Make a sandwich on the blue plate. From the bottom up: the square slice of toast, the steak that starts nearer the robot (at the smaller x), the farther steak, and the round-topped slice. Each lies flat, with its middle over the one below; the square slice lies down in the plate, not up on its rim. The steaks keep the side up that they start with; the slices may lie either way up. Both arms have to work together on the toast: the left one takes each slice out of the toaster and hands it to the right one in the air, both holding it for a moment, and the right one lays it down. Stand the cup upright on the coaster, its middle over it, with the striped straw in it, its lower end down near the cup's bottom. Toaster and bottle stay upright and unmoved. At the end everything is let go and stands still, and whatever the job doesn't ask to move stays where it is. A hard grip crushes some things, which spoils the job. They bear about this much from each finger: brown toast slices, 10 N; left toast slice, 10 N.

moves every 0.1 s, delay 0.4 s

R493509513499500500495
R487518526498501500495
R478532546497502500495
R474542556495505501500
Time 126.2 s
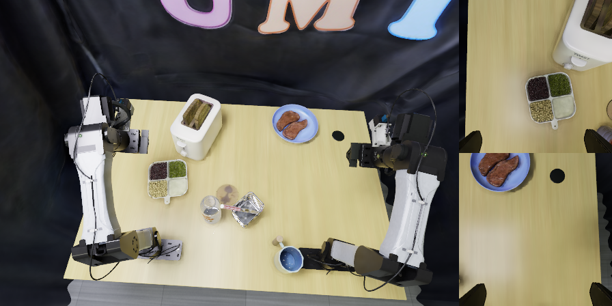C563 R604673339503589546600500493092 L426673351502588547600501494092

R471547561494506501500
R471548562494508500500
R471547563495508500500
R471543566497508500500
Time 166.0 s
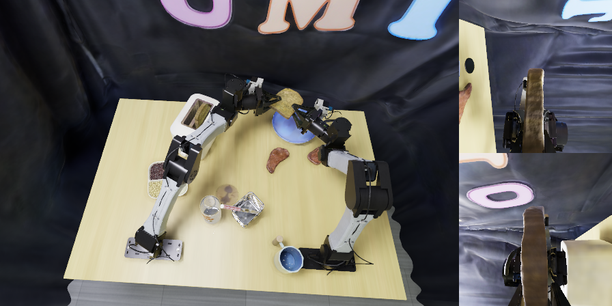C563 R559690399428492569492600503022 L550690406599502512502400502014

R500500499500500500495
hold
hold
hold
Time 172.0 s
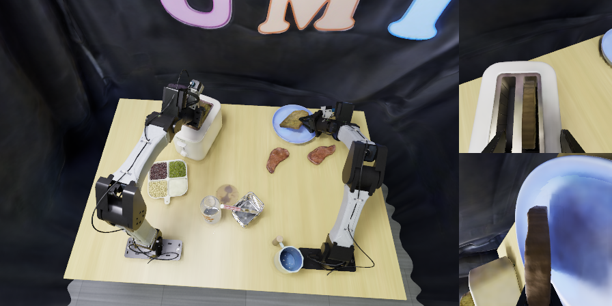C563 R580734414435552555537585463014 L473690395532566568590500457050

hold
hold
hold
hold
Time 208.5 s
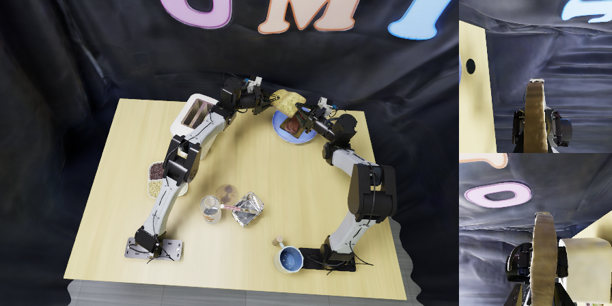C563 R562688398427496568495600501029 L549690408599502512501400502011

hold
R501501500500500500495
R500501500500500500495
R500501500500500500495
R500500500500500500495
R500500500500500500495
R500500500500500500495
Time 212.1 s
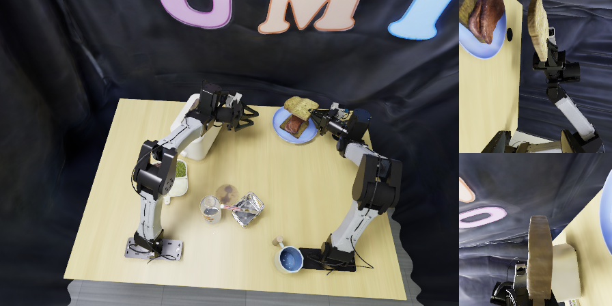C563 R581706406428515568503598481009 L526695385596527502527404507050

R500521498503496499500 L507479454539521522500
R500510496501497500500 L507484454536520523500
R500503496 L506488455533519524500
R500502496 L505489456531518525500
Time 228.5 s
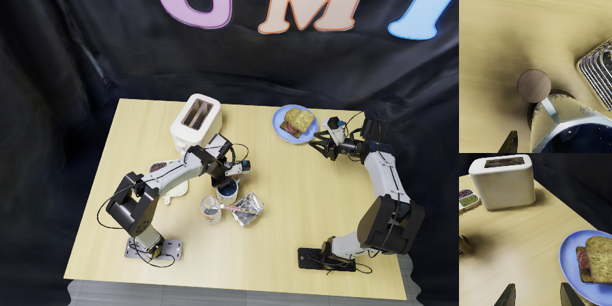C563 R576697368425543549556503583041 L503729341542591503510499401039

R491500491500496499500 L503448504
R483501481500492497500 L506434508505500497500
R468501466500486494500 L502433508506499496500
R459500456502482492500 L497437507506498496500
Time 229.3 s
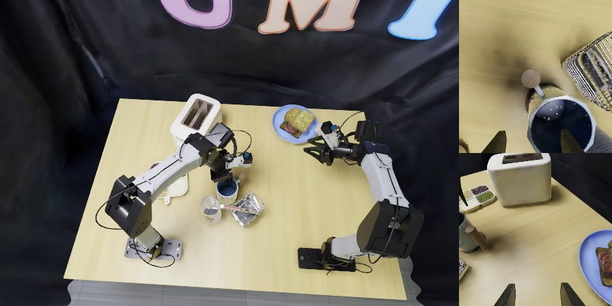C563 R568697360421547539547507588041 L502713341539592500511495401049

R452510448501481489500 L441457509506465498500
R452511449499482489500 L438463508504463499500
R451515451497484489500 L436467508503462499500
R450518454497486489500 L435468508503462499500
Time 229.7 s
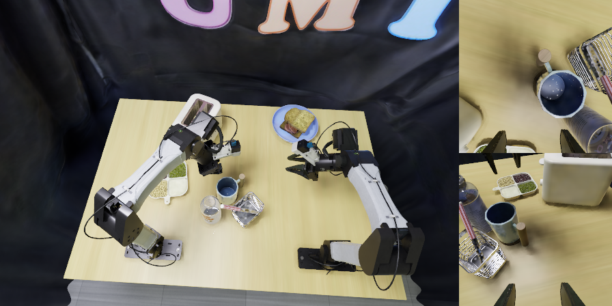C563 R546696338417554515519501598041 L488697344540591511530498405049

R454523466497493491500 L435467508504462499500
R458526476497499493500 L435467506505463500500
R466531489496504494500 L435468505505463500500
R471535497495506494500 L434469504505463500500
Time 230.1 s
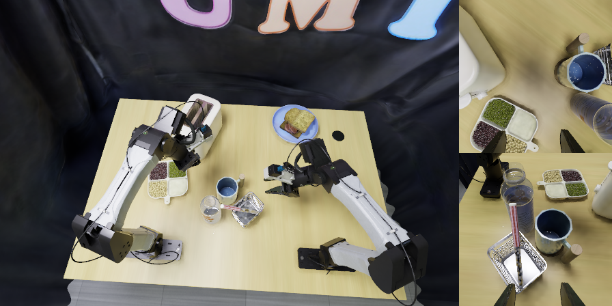C563 R526699319421561493491499600041 L467689347533591526564498423049

R484529503495507494500 L436470503504463500500
R494519505495507494500 L438471502504464501500
R499510506497505496500 L450476502503470501500
R498507506498504497500 L460484502501475501500
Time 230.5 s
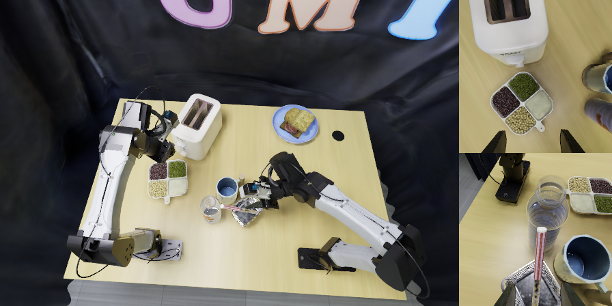C563 R513704312423563489484497599041 L448682350523590538587499450049

R498506505499503498500 L477491500500484500500
R498506505499502498500 L487494499500490500500
R498504504 L494494498501494501500
R499502503 L495494498501496501500
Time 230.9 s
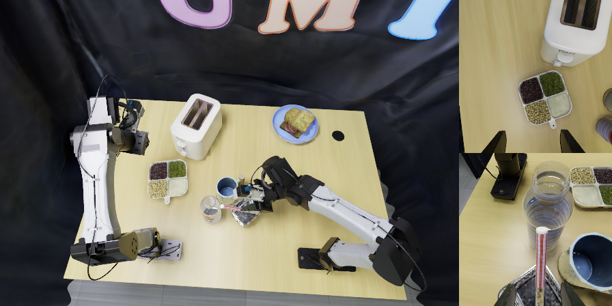C563 R511708311425565490487501599041 L430674352508588546598500482049

R499499503 L495494498501496501500
R499498502 L496494498501497501500
R499498502 L496495498
R499498502 L497497498
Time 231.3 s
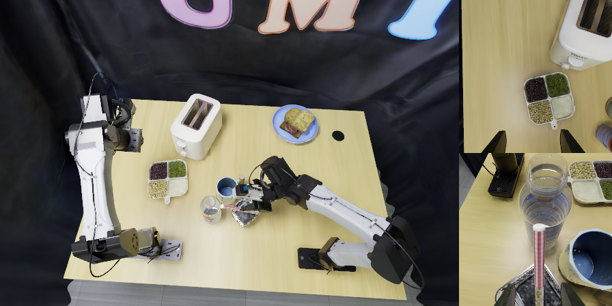C563 R511711312426567490489503599041 L426674353505589546600499491049

R499498501 L498498499
R499498501
R499498501
R500498501
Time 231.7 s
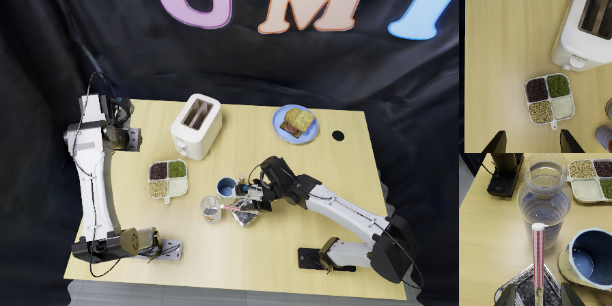C563 R511711312426567490489503599041 L426673353504588547600500493049

R499498501
R499498500
R492504499
R484510499
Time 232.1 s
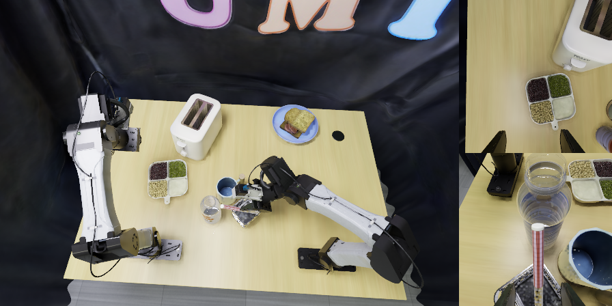C563 R511711312426567490489503599041 L425672352503588547600500493049

R481518496
R482523494498501497500
R484524494497502497500
R486526493497502496500
R495523494496502496500
R502519494496502495500
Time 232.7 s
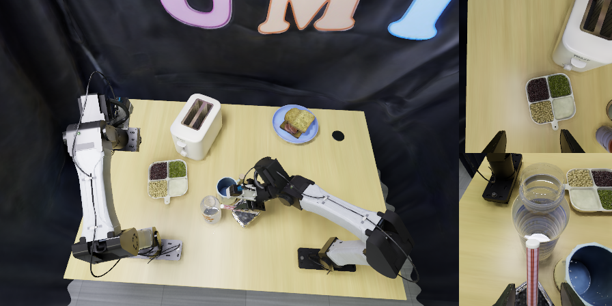C563 R505712313424564491488499599041 L425672352503588547600500493049

R506514495497502496500
R506512495498501497500
R505512495498501497500
R506512494498501497500
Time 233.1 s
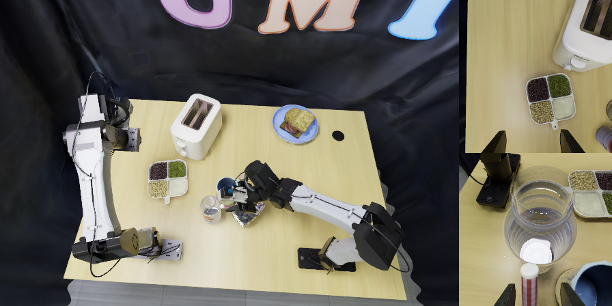C563 R499716313424564491488499599041 L425672352503588547600500493049

R504509495498500497500
R503505498
R501502499
hold
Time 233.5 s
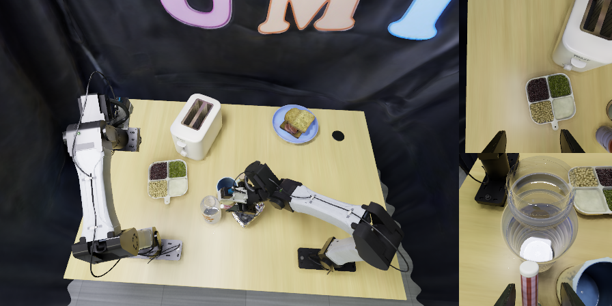C563 R499718313425565492489500599041 L425672352503588547600500493049

hold
hold
hold
hold
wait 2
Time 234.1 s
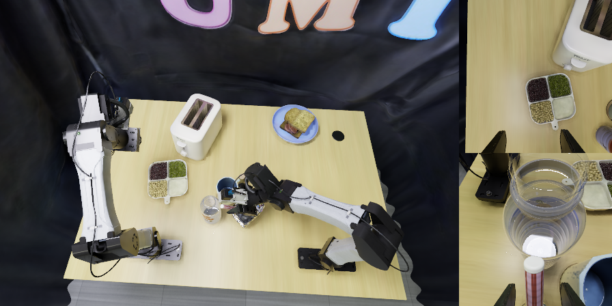C563 R500719312426566491489501599041 L425672352503588547600500493049

hold
R500499500500500500494
R500499500500500500494
R500499500500500501488
R499499500500500501488
R500499500500500501488
R500499500500500501488
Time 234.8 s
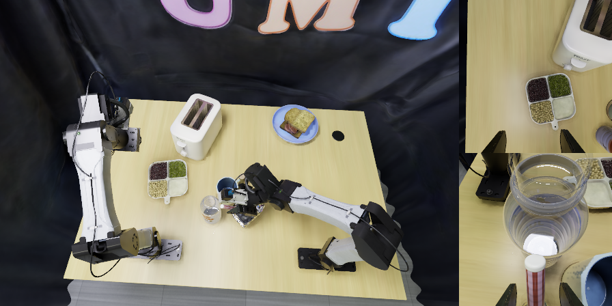C563 R500719312426567491489502599037 L425672352503588547600500493049

R500499500500500500488
R499498500500500501490
R499498501501500501492
R499498500500500501495
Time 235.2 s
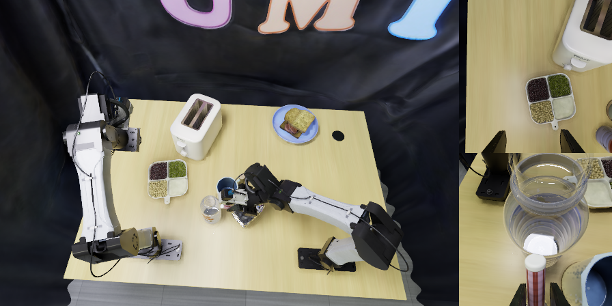C563 R500720312426567491489502599017 L425672352503588547600500493049

R500489500500500503495
R500479500499500506504
R499466500499500511500
R498453499498500515500
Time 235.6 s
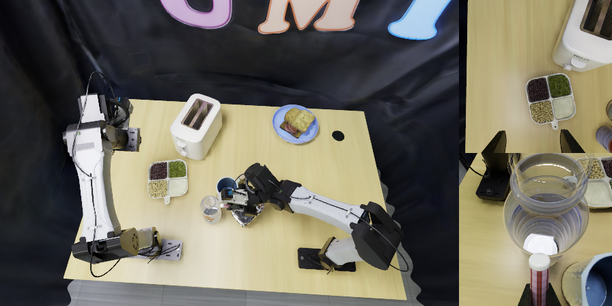C563 R500719312426567491489502599012 L425672352503588547600500493049

R499446501498500518500
R499444501496500520500
R499440503496500521500
R500438503494499522500
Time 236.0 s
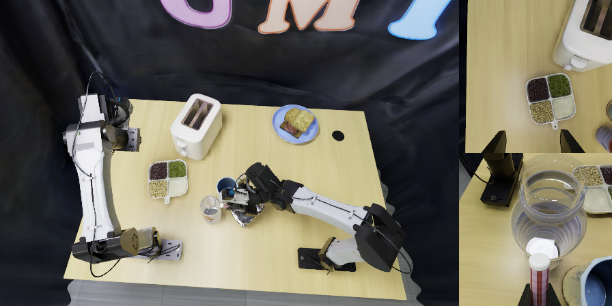C563 R500715311423563490489502599012 L425672352503588547600500493049

R501444503494499519500
R501449502494499517500
R500455503495499512500
R499458505496500508500
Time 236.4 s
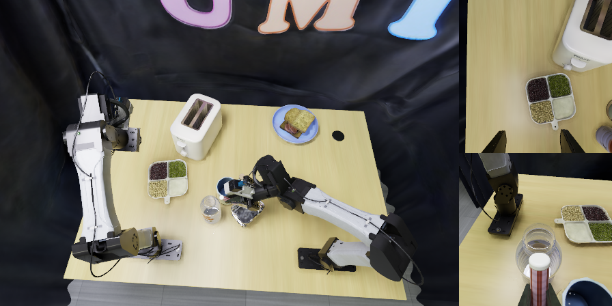C563 R498699313411545491490499599012 L425672352503588547600500493049

R491451516498504509500
R483444526500508512500
R473450540499512514500
R468462550497515514500
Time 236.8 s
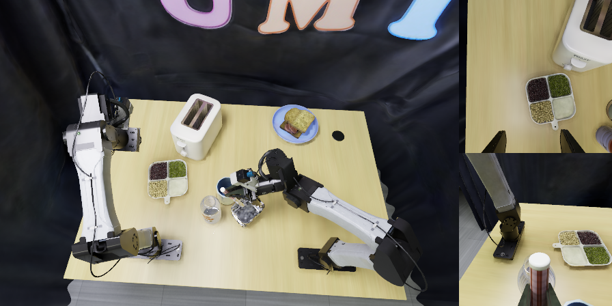C563 R498687314405530489489503599012 L425672352503588547600500493049

R472483547495514510500
R479497540495512506500
R491508526497508503500
R499513518499506502500
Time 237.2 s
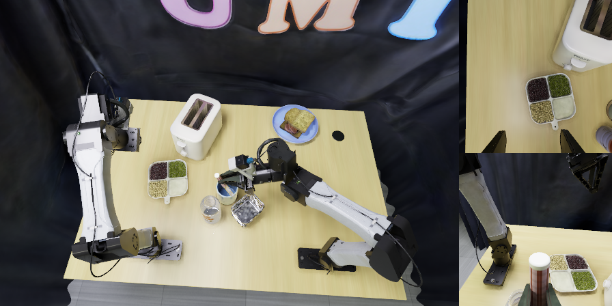C563 R492673322402516494494499600012 L425672352503588547600500493049

R503509512499505502500
R503511509498504499500
R502506509498504499500
R502502509499504500500
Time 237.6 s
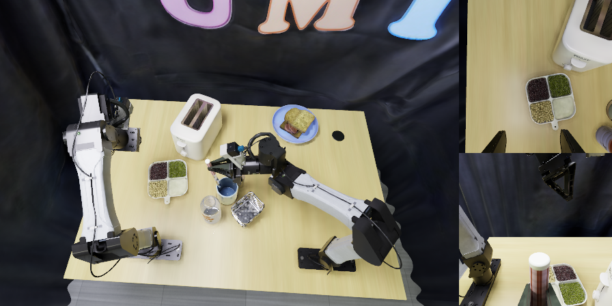C563 R485674331400510501501501600012 L425672352503588547600500493049

R502502509499504500500
R502502509499504499500
R501502507499503499500
R500502505
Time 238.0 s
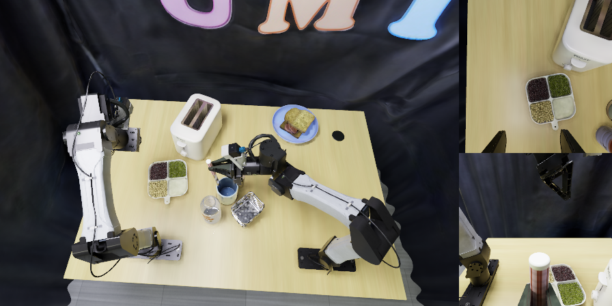C563 R486676331400509502502501600012 L425672352503588547600500493049

R500501503
hold
hold
hold
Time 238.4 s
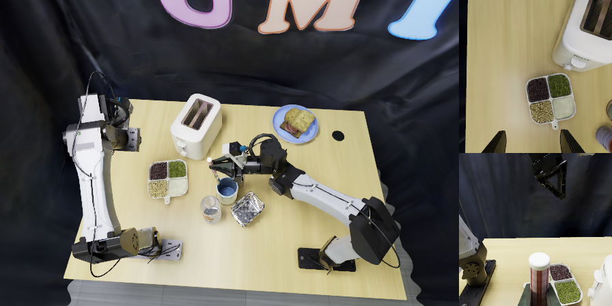C563 R486676333400509505505502600012 L425672352503588547600500493049

R499498500
R499498500
R499498500
R500498500
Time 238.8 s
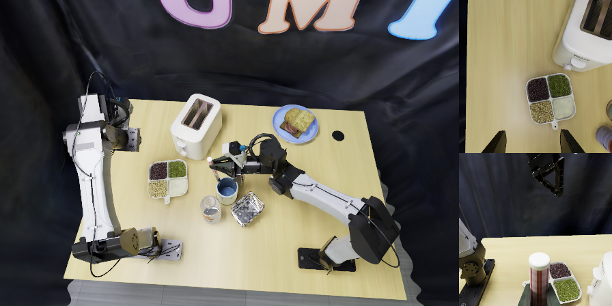C563 R486677334401510505506503600012 L425672352503588547600500493049

R499497500
R500497499
R505504500501500499500
R510510500501500496500
R513522500501500496500
R513530497502499497500
R512537493502498498500
R510542492502498499500
R508546492
R508551493499498498500
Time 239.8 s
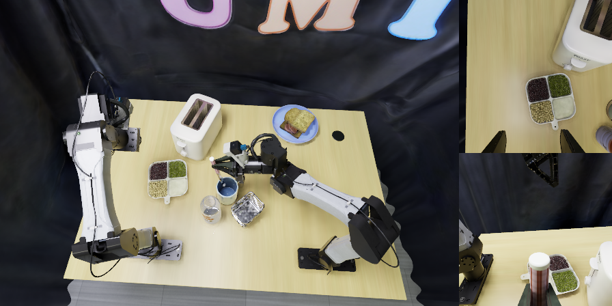C563 R489682335401513507508505600012 L425672352503588547600500493049

R508544493499498497500
R508537493499498497500
R506522493
R504513493
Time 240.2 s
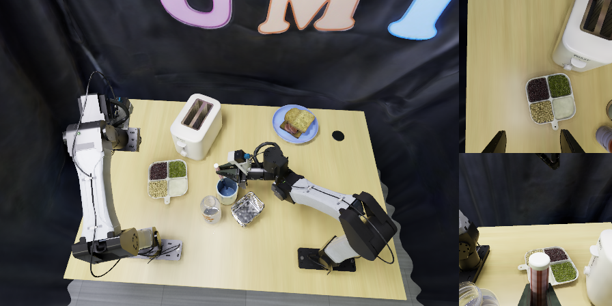C563 R491693335401512508508502600012 L425672352503588547600500493049

R504508494
R503506494501497500500
R503507494501497500500
R503507493
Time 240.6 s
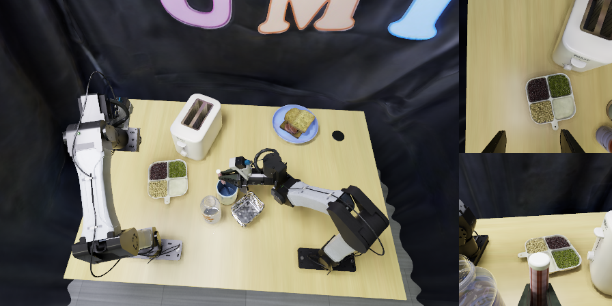C563 R492702334401514508509504600012 L425672352503588547600500493049

R503507494
R502503497
hold
hold
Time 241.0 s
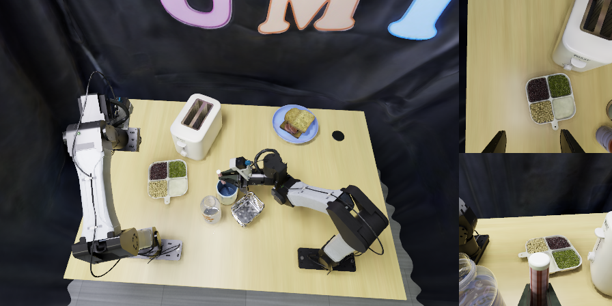C563 R493703333401514507507503600012 L425672352503588547600500493049

hold
hold
R500500500500501500532
R500500500500501500532
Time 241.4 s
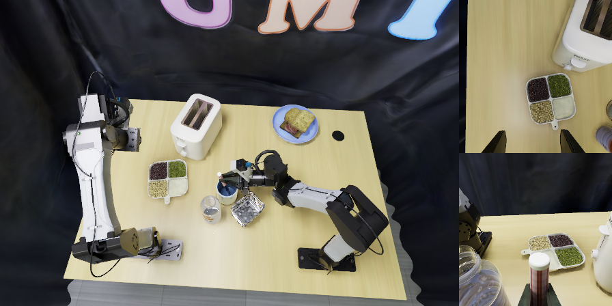C563 R493703333401514505506503600012 L425672352503588547600500493049

R512499500500501500518
R524497500
R535492499
R539484496502499502500
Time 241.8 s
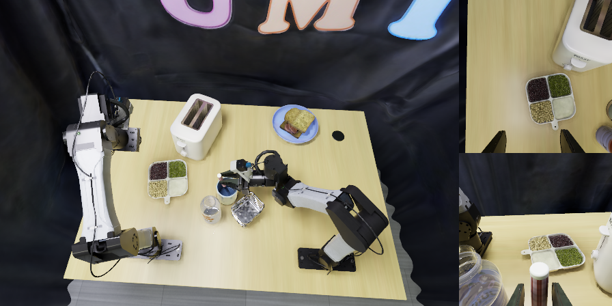C563 R493703332401514505506503600034 L425672352503588547600500493049

R541481494502497502500
R542481493502496501500
R533473492503496502500
R524465490504496502500
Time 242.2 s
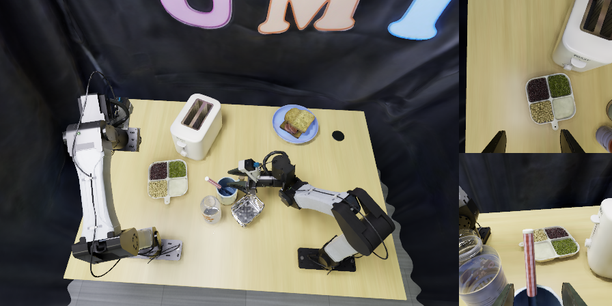C563 R502705334402515508509505599043 L425672352503588547600500493049

R512472490504496502500
R504478495505496503500
R499484499504497503500
R499486500503498502500
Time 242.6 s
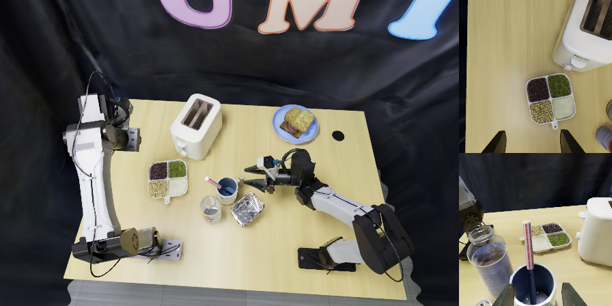C563 R515700333402516509510506599043 L425672352503588547600500493049

R499486501503499502500
R499486502503499502500
R499488502503500501500
R499491501
